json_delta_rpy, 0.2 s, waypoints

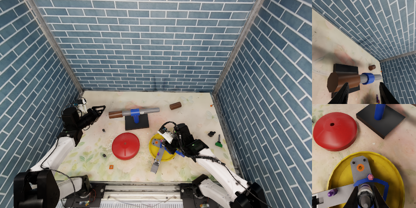R 225 -120 136, 40 56 -73, 82 -58 0, 21. L 381 246 231, 83 -48 -27, -5 -54 84, 46. Camera -108 -59 899, 63 -1 -78, 0 -100 2

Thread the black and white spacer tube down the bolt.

{"right": {"position": {"x": -0.1, "y": -0.1, "z": -13.2}, "rotation": {"roll": 0.6, "pitch": -0.5, "yaw": -0.3}, "grip": 0.20}, "left": {"position": {"x": 0.3, "y": 0.4, "z": 0.1}, "rotation": {"roll": -0.2, "pitch": 0.1, "yaw": 0.1}}}
